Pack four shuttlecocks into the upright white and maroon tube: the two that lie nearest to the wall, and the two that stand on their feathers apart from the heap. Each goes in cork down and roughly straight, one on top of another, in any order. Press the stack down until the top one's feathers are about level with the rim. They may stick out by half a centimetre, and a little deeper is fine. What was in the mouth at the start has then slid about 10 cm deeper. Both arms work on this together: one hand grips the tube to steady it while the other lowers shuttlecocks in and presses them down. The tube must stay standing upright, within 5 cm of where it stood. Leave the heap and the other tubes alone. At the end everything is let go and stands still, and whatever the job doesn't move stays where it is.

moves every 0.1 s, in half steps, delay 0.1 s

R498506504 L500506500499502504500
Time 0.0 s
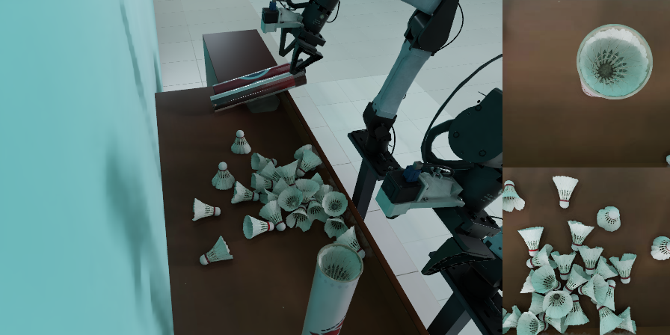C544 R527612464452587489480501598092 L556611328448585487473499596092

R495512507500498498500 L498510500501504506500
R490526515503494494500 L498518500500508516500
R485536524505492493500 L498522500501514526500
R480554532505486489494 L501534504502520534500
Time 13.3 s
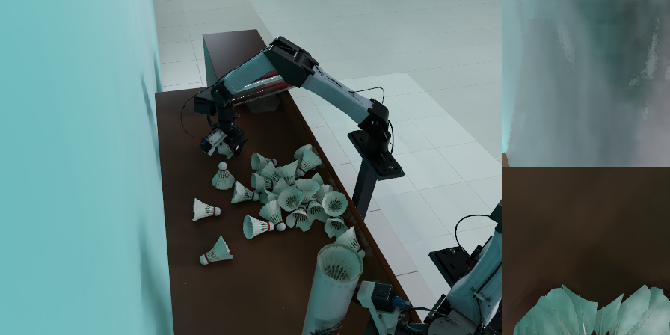C544 R484717510504600501433502574074 L534659331410502544544495590092

R497502490
R497502490
R499502492
R499502492
R497502492
R499502492
R497502492
R499502492
R497502492
R499502492
R499502492
R499502492
R499502492
R499502492
R499502492
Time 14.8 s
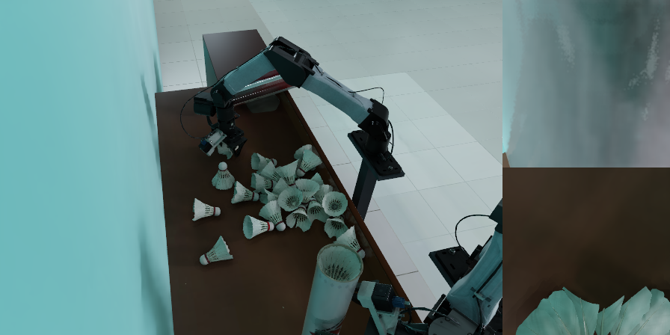C544 R484717509504600501433502574074 L534659331410502544544495590092

R499502494
R501502496
R498502504
R495502509
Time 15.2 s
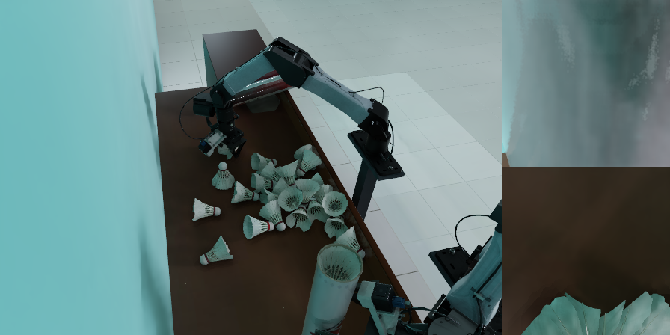C544 R484717509504600501433502574074 L534659331410502544544495590092

R495500509500500500495
R497498510500500500495
R499498508500500500492
R499498508500500502492
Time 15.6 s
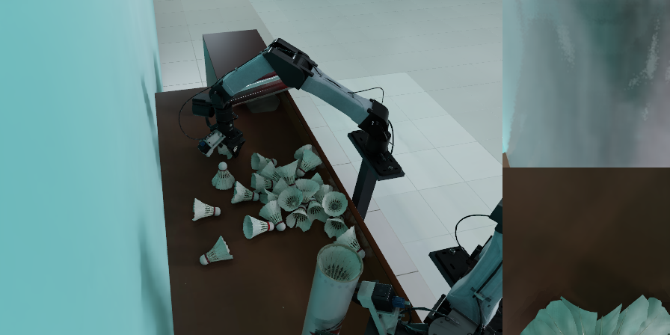C544 R484717509505600501433502574068 L534659331410502544544495590092

R499500506500500500492
R499500506500500500492
R499500506500500500492
R501498506500500500492
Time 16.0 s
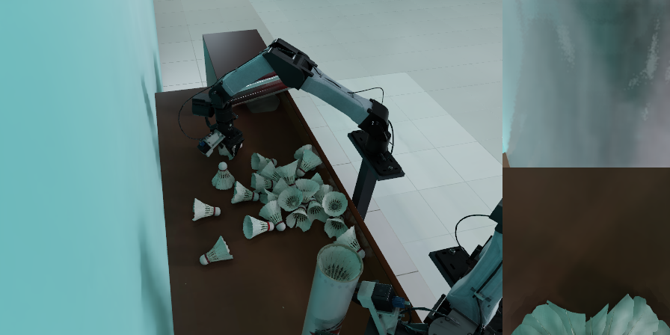C544 R483717509505600501433502574057 L534659331410502544544495590092

R501498506500500500492
R499498506500500500495
R501498506500500500495
R499486508500500502506
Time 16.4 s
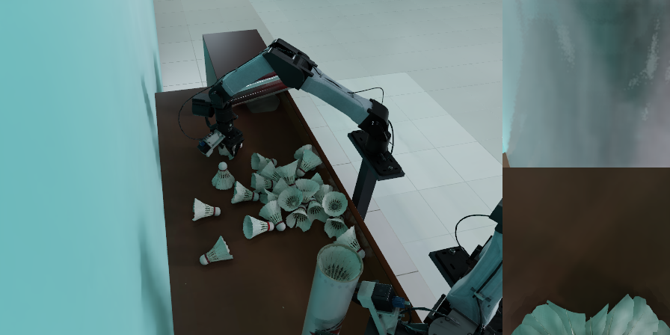C544 R483717509505600501433502574056 L534659331410502544544495590092

R499474508
R500446502
R498416498
R487418504501500508500
